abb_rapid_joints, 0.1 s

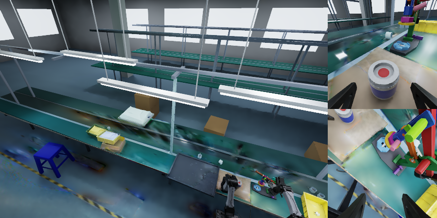R joints 4 68 74 -68 1 -39, 272 -179 241, 45 3 -89, 61 -74 29, 60. L joints 6 125 35 74 64 17, 383 94 55, 51 -85 -14, -86 -51 -3, 89. Camera -861 589 1754, 80 25 -54, 30 -95 0
T_ROB_R: MoveAbsJ [3.9,68.2,73.8,-68.2,1.2,-38.9], vmax, fine, tool0;
T_ROB_R: g_MoveTo 60.4;
T_ROB_L: MoveAbsJ [6.4,125.2,34.9,73.7,64.0,16.8], vmax, fine, tool0;
T_ROB_L: g_MoveTo 89.4;

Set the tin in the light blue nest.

T_ROB_R: g_MoveTo 60.1;
T_ROB_L: MoveAbsJ [5.0,129.3,36.0,79.0,62.0,13.2], vmax, fine, tool0;
T_ROB_L: g_MoveTo 89.7;
